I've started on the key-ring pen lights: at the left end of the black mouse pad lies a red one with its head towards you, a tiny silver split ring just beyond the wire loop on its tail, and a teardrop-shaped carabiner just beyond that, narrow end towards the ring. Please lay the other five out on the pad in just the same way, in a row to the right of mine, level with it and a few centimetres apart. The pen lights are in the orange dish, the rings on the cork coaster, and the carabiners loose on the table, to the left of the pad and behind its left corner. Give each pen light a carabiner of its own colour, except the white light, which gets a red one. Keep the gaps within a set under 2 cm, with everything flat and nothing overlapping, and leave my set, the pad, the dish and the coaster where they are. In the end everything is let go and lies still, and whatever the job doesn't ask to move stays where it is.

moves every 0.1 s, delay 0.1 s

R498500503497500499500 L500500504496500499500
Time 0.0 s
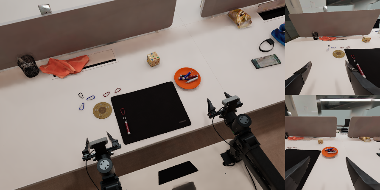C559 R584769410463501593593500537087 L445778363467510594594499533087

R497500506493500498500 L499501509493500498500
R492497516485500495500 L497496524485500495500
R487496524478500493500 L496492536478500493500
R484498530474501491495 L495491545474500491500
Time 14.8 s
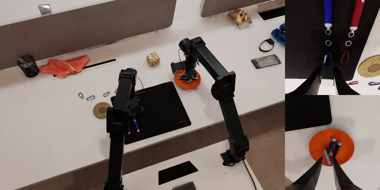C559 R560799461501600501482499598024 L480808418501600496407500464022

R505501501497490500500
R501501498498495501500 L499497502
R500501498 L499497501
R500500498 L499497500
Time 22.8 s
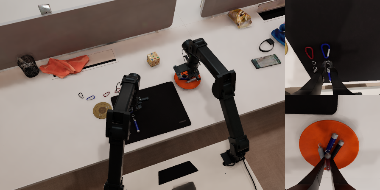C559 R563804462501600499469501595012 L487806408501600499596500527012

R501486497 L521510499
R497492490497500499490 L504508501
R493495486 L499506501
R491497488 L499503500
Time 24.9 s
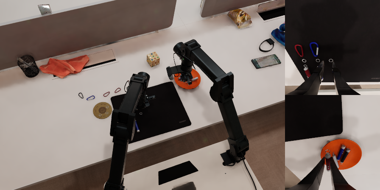C559 R550798448502600495491505599012 L490803411497600502594502533023

R455500455497536499490 L444500532506486506515
R455501456497536499490 L445500532506487505512
R455501455497536499490 L447502533507487504518
R456500454497537499490 L446504533507487504513
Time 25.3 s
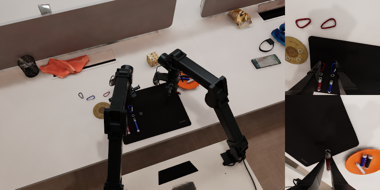C559 R533798432501600492532507594012 L470803424490599510587504549041

R456501454497537498490 L447505532507487504510
R455502455497537497490 L449506530507487504500
R455509455496536496490 L465506519505491503500
R458515453495536495490 L479505510503494502500
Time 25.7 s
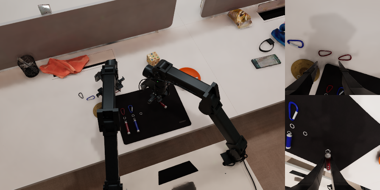C559 R515797415499599490569508572012 L451806436484597517577502563053

R461519456495535495490 L493501506
R462521459496535496490 L497499504
R476522473497525496490 L498500501
R486521485498516497490 L498500500
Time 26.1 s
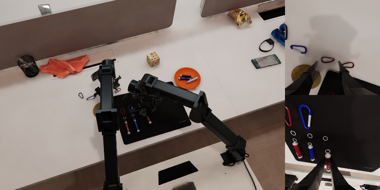C559 R500803399499599486592507539012 L448806438482597518575502566053

R494516496499508499490 L497500500
R498513501500504499490 L497498501
R500509502 L498499501
R499505501
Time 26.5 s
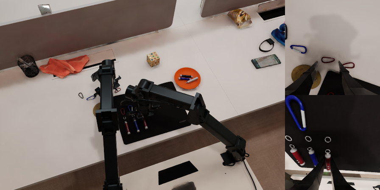C559 R498808397499599484596506528012 L448807438482597518575502566053

R500504500
R500503500
R500503500
R500503500
R500503500
R500503500
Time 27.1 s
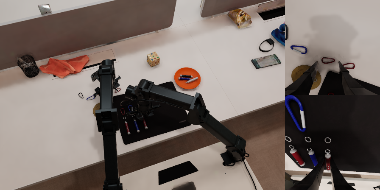C559 R498808397499599484596506528012 L448807438482597518575502566053

hold
hold
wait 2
L500503500500501500500
L499507499500503500500
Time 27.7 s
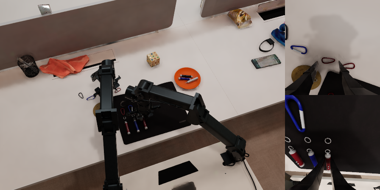C559 R498809397499599485596506528012 L448807438482597518575502566053

L499507500
L499505502
L501504502
L502504501
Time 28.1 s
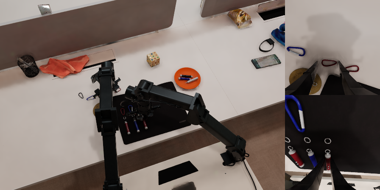C559 R498809397499599485596505528012 L447810437482597518576503565053

L502503501
L501504501
L501505501500500499489
L502505501499501499489
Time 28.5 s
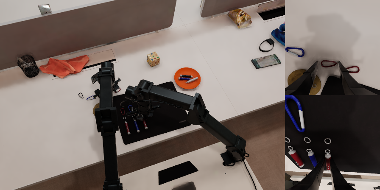C559 R498809397499599485596505528012 L447811438482597519576502565051

L502505500499501499485
L502505499499501499490
L502505498499500499493
L502505498499500499494
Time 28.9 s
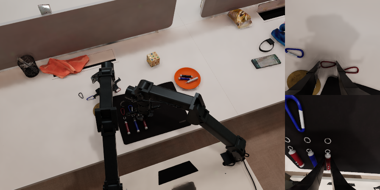C559 R498809396499599485596505528012 L447811438482596519576501565040

L502505498498500499494
L501505498
L501504498
L502504498499500499504
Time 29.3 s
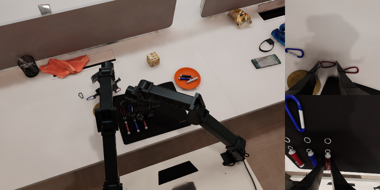C559 R498809396499599485596505528012 L447811438482596519576502565040

L502504498499500499490
L501504498
L501504499499500499504
L501503499
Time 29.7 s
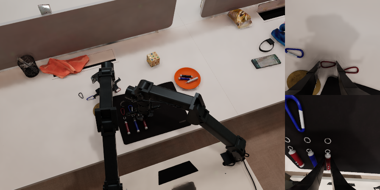C559 R498809396499599485596505528012 L447811438482596519576501565040

R500501500500500500514 L501503498
R500502500500500500514 L501504498
R500494501500500500511 L501503499
R500486501 L501503499
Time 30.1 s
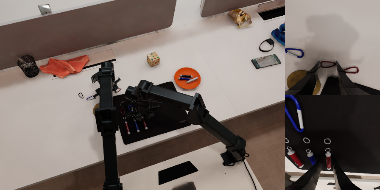C559 R498809397499599484596505528024 L447811438482596519576501565040

R507481507501507499500 L501494498499501500490
R515481514501515497500 L501485498
R530484532501529496500 L507478496497510500490
R541486547502539495500 L512472496497519500490
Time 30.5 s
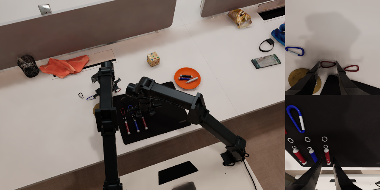C559 R501804399500599485599503517024 L447809437483597517577502563040

R545491556504544495500 L527479490495535499490
R545495556504545496500 L538487484493548499490
R544496553504545497500 L545488484495556498490
R544495554504545497500 L546486487499558497490
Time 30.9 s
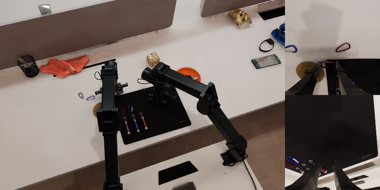C559 R519802419500599488593496463024 L458806431493599511597504524040

R545496554504545497500 L545487487502559497490
R546496553504545497500 L545489487503559496490
R546496553504545497500 L546488487506559495490
R546498554504545497500 L546489486507558494490
